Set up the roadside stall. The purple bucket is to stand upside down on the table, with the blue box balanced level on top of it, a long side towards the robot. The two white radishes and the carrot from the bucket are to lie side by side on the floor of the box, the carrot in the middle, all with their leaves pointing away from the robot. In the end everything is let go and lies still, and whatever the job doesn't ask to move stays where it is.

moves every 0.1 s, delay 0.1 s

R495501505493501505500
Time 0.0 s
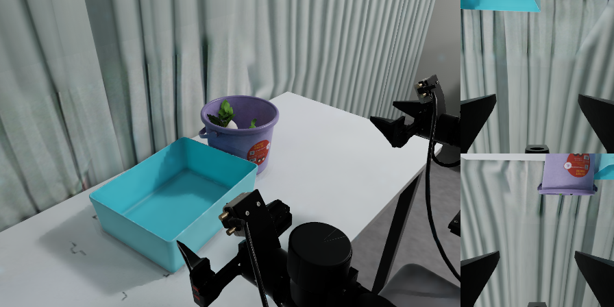C533 R581599444431507572428505431097 L490598353426502567433505426096

R490502510487503510500
R482499518478505519490
R477494525471507525490
R473493528468508530487
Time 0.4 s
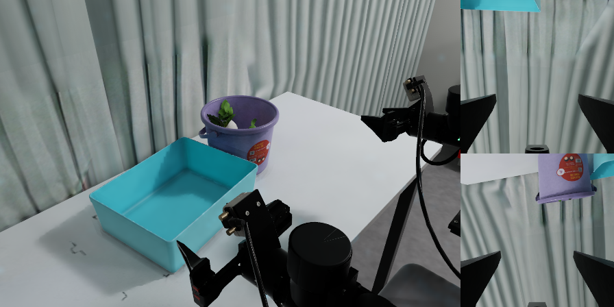C533 R576602448433516572426482436091 L490598353426502567433505426096

R472494528467508531492
R472497527466508530489
R472497527465508530492
R472500526465507529489
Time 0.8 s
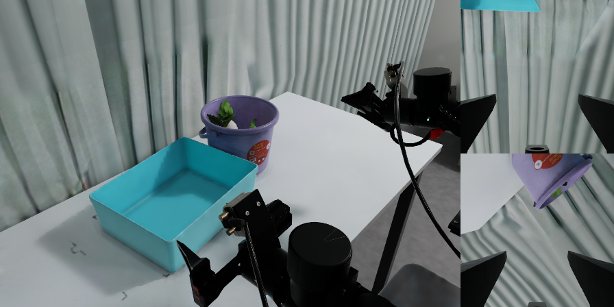C533 R565602459434526571434434463077 L490598353426502567433505426096

R472502526465507528492
R471503526464508528489
R471503527464510527493
R470506529464513525492
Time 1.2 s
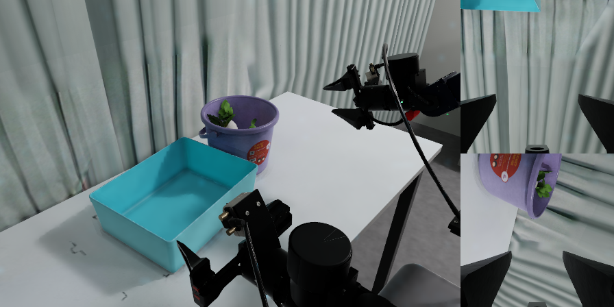C533 R555602469431534564460409505064 L490598353426502567433505426096

R469510530463515523495
R468512531463517522494
R467513531463519520500
R467514531463520519494
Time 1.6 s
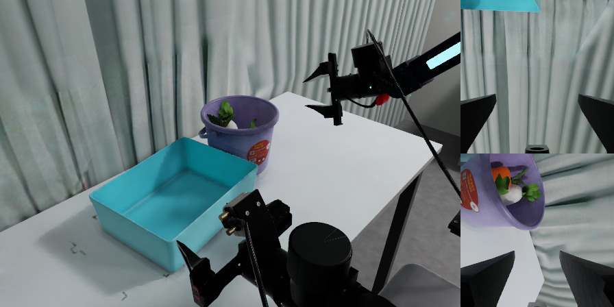C533 R542604481432542560492414550056 L490598353426502567433505426096

R469516532462521518500
R470518532462521518494
R469519531462521517500
R469519531461521518495
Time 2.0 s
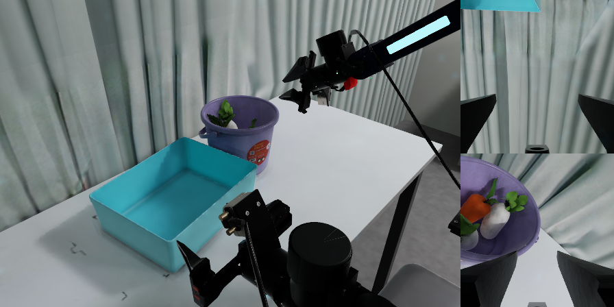C533 R529606495435552556526446580050 L490598353426502567433505426096

R469519530461520518500
R476519523467517514500
R482518516474513510500
R492514508484508505500
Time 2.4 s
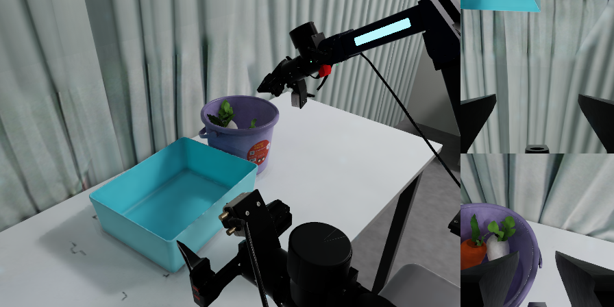C533 R518609505435559548550485586047 L490598353426502567433505426096

R497511501492503502500
R500510499496501499500
R500509499
R500509499
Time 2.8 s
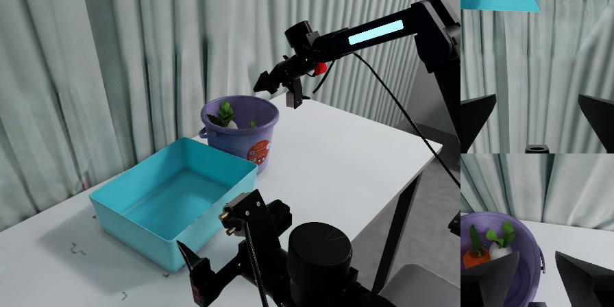C533 R516611508435561545556498583047 L490598353426502567433505426096

R500510499
R500507499
R500504499
hold
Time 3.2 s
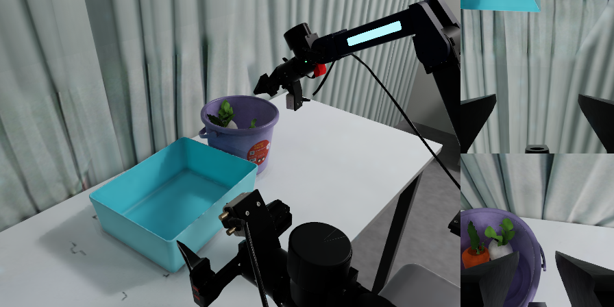C533 R516613507436563544556499583047 L490598353426502567433505426096

hold
R495509501
R491517503
R490525505
R491526507
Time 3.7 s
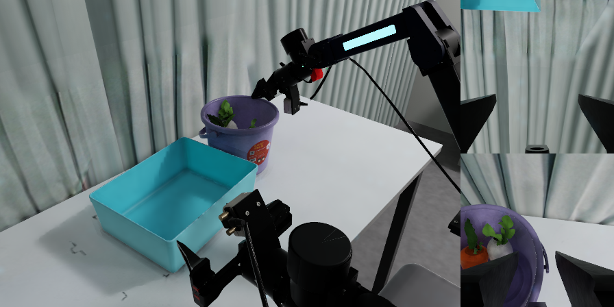C533 R515616508436564543556499583047 L490598353426502567433505426096

R493521507
R494515506
R495508505
R497503504
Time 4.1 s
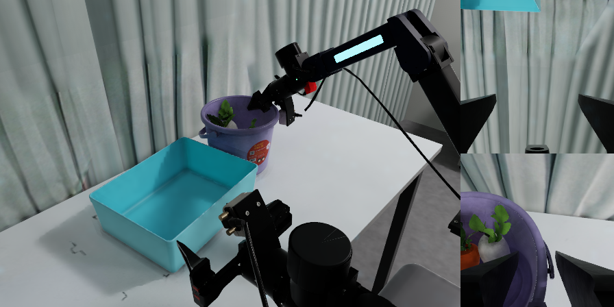C533 R512626509436564543555500583047 L490598353426502567433505426096

R499501503501500501460
R499499502501500501460
R500499502501500500467
R501500502501501500480
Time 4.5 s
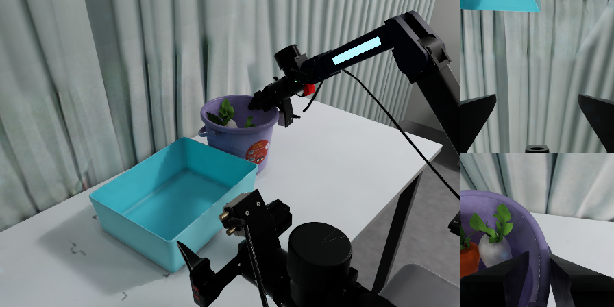C533 R511627509435563542555500584020 L490598353426502567433505426096

R501500502501501500480
R501499502501501500480
R502493503 L492505509497500496495
R502486503 L483510518494499492495
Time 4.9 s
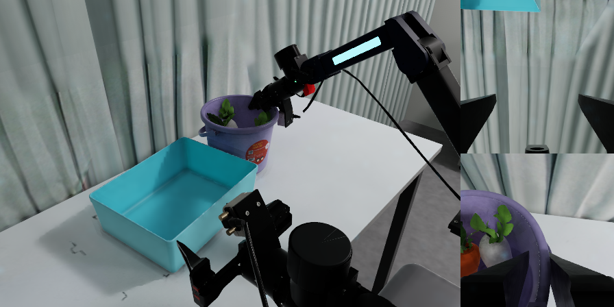C533 R511627510435563543555500583020 L490598353426502567433505426096

R514475503504500499490 L470512531491498487486
R523464502507499499490 L461510540490497484488
R536459503512499499490 L456513546489497482482
R543460502515499498490 L456517546488497480487
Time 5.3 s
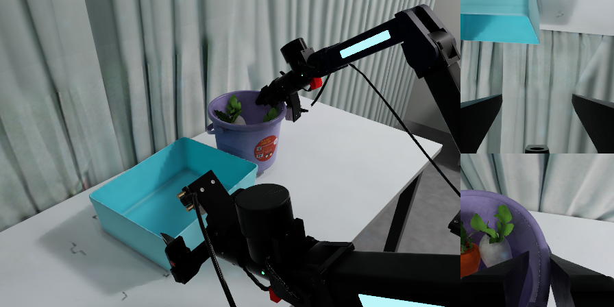C533 R519621510439564546556494583020 L478606366429530563435507424079

R546465501517498496490 L457522546486497479482
R546465501519498495490 L458527544484498477488
R546465501520499494490 L460530543484498477482
R546466500521499493490 L461531541484498477488
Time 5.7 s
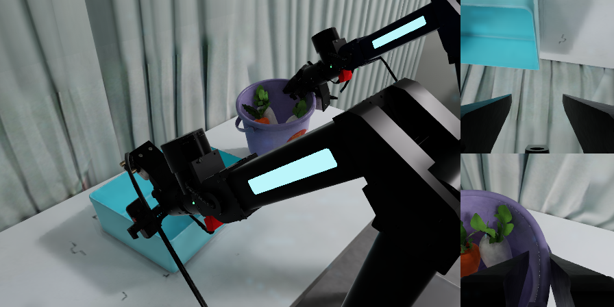C533 R538613510444560557554474580020 L460613384439559553440509420056

R547468499521499492490 L469536533488498483490
R549469498521499490490 L475542524491498488500
R539473499518499492490 L484538514495499493500
R529477500515499494490 L488528510498500497500
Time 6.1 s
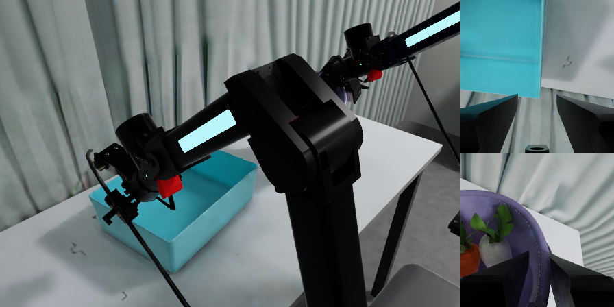C533 R557606509451553569550452572020 L448626397452576543443510418044

R513482500510499497490 L492514506
R503485501507499500490 L495506504
R497486502505499502490 L497502502
R496486501504499502490 L497502501
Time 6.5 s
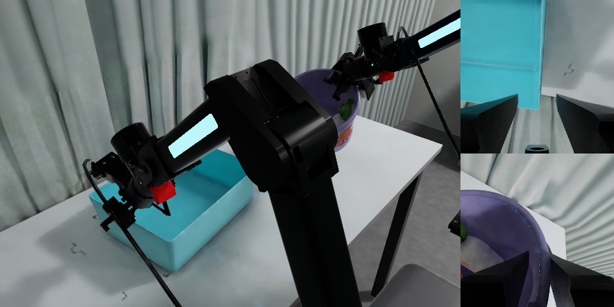C533 R563604509454551573547444568020 L447631398453578542443510418044

R496486501504499502490 L498502501
R496487501504498502490 L498503501
R497489502503499502490 L498502500
R498492501
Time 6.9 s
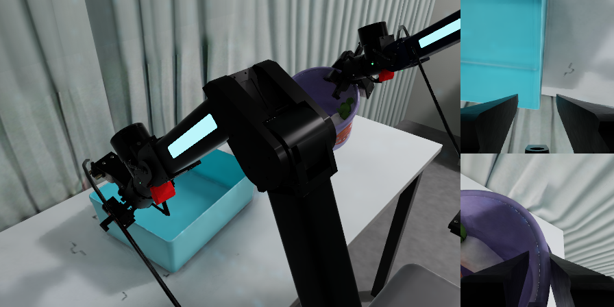C533 R563603508454549574547443567020 L446631399453577542443510418044

R499496500
hold
hold
hold
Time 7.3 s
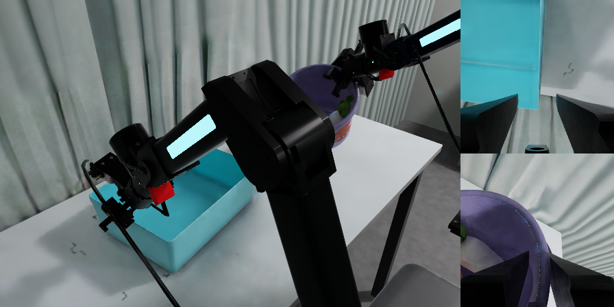C533 R563601509453547575547442567020 L446631399453578542444510418044

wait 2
R507499500504502497490 L499511501
R513498499508504494490 L498521503
R523499499514508487490 L497530503
R529500498519511483490 L496532504
R530504498520512479490 L496527505
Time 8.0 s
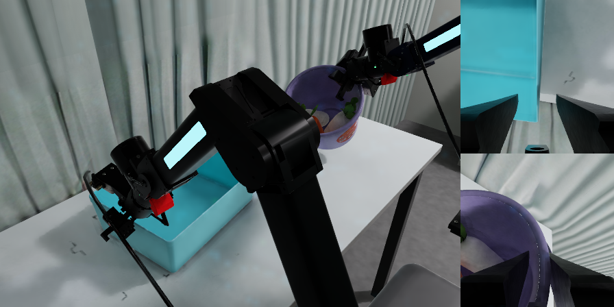C533 R567601508460542582545432557020 L445639400453578542444510418044

R528505499519513478490 L496522504
R524509499517513476490 L497513502
R521515500516513475490 L498507502
R517520500513512474490 L499502501501500501460
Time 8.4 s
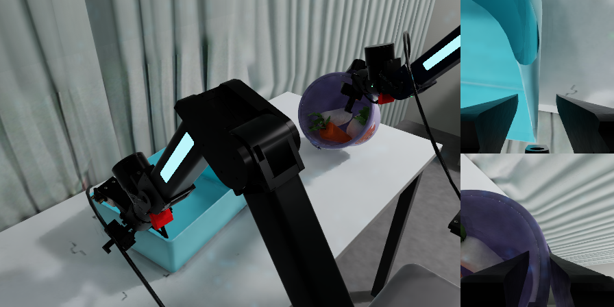C533 R576604507482530594531411534020 L444647401453578542444510418044

R514518500511511474490 L500501500501500500460
R510513500509510475490 L500501499500500500470
R508510500507510476490 L501501499499500500490
R506507500505510476490 L501501499
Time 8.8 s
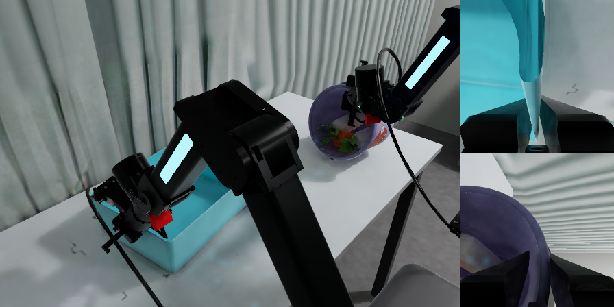C533 R578611507499520598507402520020 L443647401453577543443510418003

R505504500504510476490 L501502498
R504504501502509475490 L501502499
R504506501500508474490 L501501499
R504507501499506478490 L499494497
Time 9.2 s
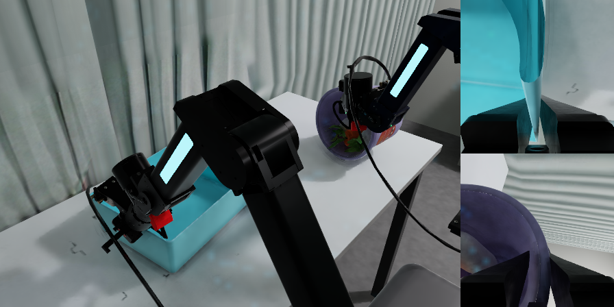C533 R578612508512511599484402513019 L443647401452577543443510418003

R503507501498505481490 L497487495
R502507501498503485490 L492474491
R502508500498503487490 L487461491
R503509499497503487490 L480449489504502501498
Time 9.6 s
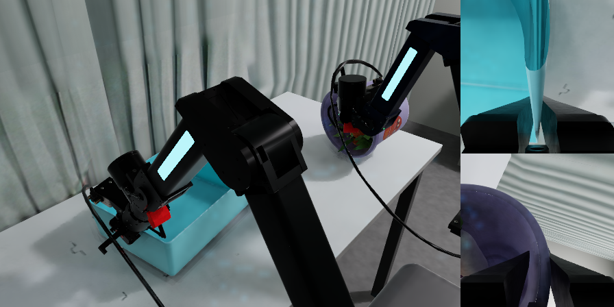C533 R577612509517508598468406513019 L442644397454580538444507417003

R502509499497503487490 L477442488507505502498
R502509500497502487490 L476442484507507501498
R501509500496502488490 L478445483506508500498
R502509500496502488490 L480447483506509500498
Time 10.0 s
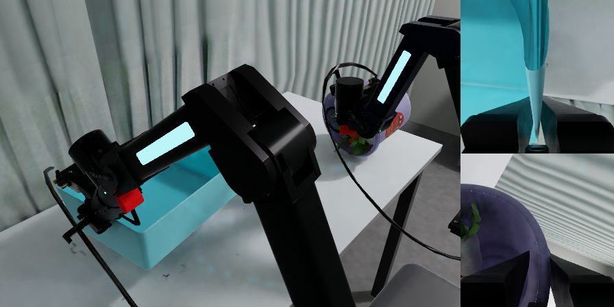C533 R577613510519506598459410513019 L433628387453580538443506418003

R502510500496502487490 L481446483506510500498
R504512501496502486490 L481445483506510500498
R505510502497502487490 L482445483506510500498
R510510505497503487490 L483446482506510500498
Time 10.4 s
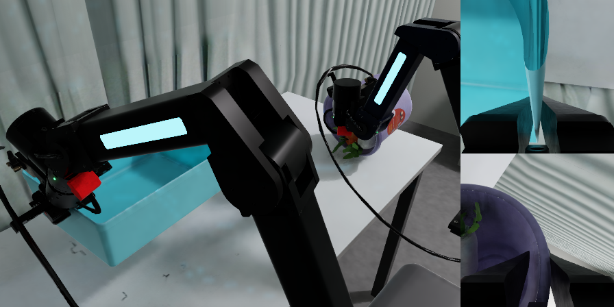C533 R576614511520505598451414514019 L424611376456580541438506422003

R515510508496503486490 L484449482506510499498
R518509511496503486490 L489459487506509498498
R519509512496502486490 L494467493506507498498
R524509518496500483490 L501480503506506498498
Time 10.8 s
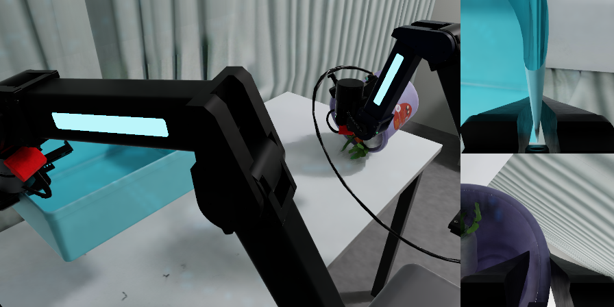C533 R581615514523503597443420516019 L415596366458580544433506426003

R529510523496499480490 L505487509507505499498
R525507522495498477490 L505490512507505499498
R516506518495498476490 L504490512507504500498
R496485511494491475490 L504489512507504500498
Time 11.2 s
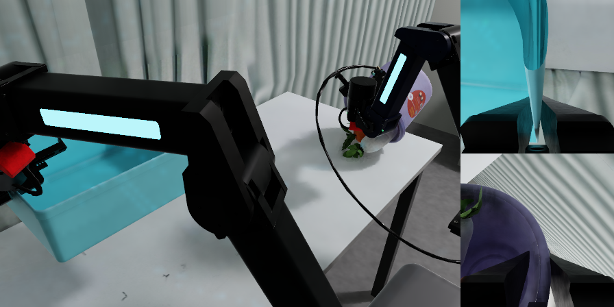C533 R590616522524501597430430518019 L415595365460580544432506427003

R484467507494485474490 L504489511507504500498
R481470502495485477490 L503489510506503500498
R484489500495487481490 L502491507505502501498
R492508499494493487490 L501495503
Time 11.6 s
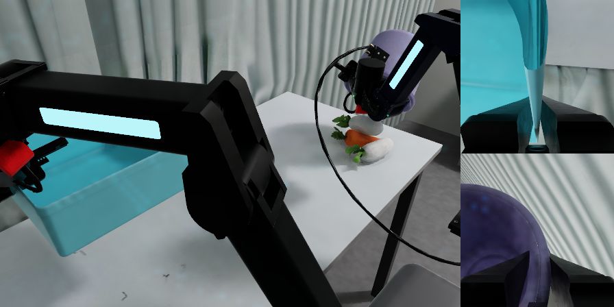C533 R585603525507497600413452505019 L416593367462578549430510429003

R498510499495497492490 L501498502
R502508499497500495490
R502507499497501496490
R502507499497501497490
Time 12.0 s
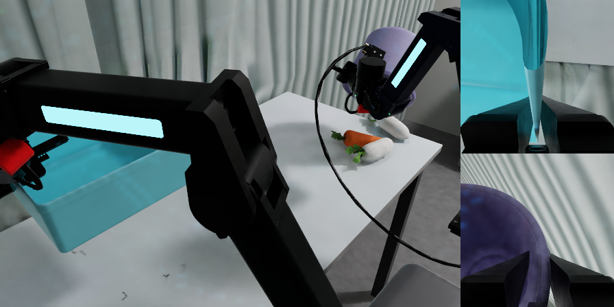C533 R584604525503499600410457502019 L416592368461577551429511430003

R502507499497501497490
R501505499498500497490
R501502499
hold
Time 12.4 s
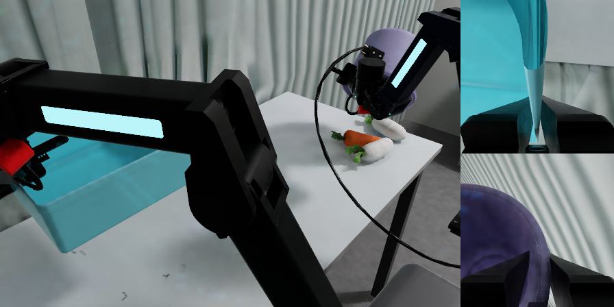C533 R584605525503501600409460503019 L416592368461577551430511430003

hold
hold
hold
R490502495501496497490
R480502490501491495490
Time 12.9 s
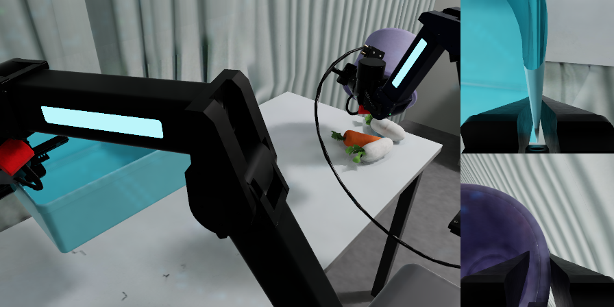C533 R584606525503502600408461503019 L416592368461577551430511430003

R458503478502484492490
R444503469503479490490
R437502462504478490490
R439500461505479491490
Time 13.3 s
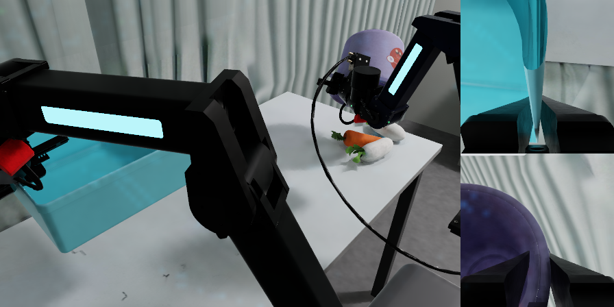C533 R572608518487502599406469488019 L416592368461577551430511430003

R442500459505480493490
R443501458506480494490
R444503457506480494490
R445505456506480494490
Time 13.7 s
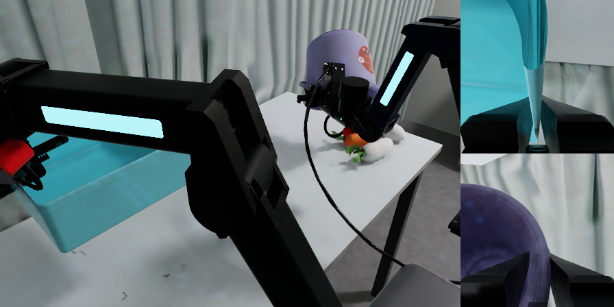C533 R547609500458499591411481459019 L416592368461577551430511430003

R446507455505481494490
R446509454506481494490
R447511453506481495490
R449513453506481496490
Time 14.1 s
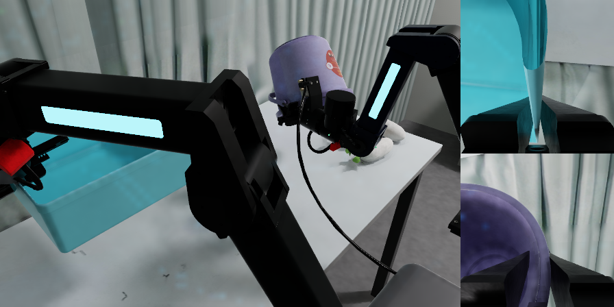C533 R527613482437499577423492437019 L416592368461577551430511430003

R450515453506481497490
R450517453506481498490
R451519453506482498490
R452521452505483498490
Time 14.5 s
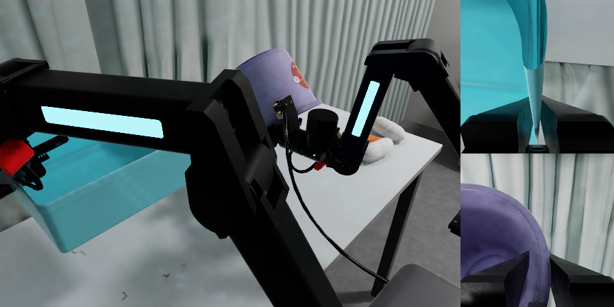C533 R510619467422498562438499422019 L416592368461577551430511430003

R454523453505483499490
R455525454505484499490
R462530461504487499490
R468533467504490499490
